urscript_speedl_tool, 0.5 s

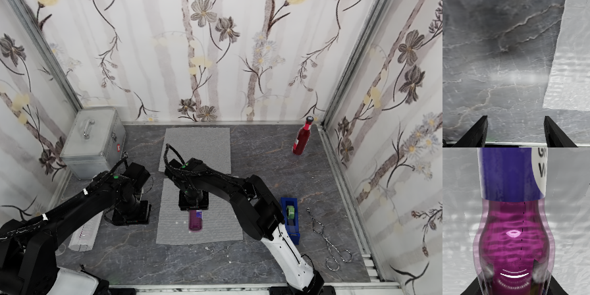R -87 868 412, 1 100 -1, 100 -1 5, 49. L -273 813 337, 1 100 0, 100 -1 5, 62. Camera 891, 1 78 63, 100 -1 0

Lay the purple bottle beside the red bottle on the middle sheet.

speedl(in_tool([-0.006, 0.022, 0.012, 0.01, 0.00, 0.05]), a=5) # right
rq_move(175) # right
speedl(in_tool([0.000, 0.000, 0.000, 0.00, 0.00, 0.00]), a=5) # left
rq_move(89) # left
